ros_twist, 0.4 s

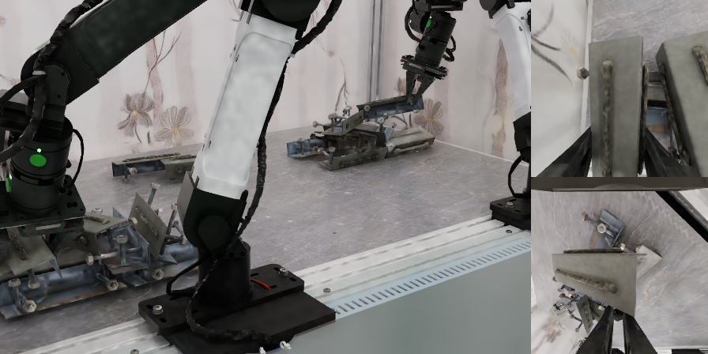R 423 -407 118, 18 24 -95, -77 -57 -29, 13. L 140 501 79, 47 8 -88, 4 -100 -7, 56. Camera -628 649 401, 80 -51 -30, -54 -84 0

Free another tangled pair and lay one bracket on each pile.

right_twist: {linear: {x: 0.000, y: 0.001, z: -0.007}, angular: {x: 0.00, y: -0.01, z: 0.00}}
right_gripper: {position: 0.000}
left_twist: {linear: {x: 0.000, y: 0.000, z: -0.006}, angular: {x: 0.00, y: 0.00, z: 0.00}}
left_gripper: {position: 0.015}
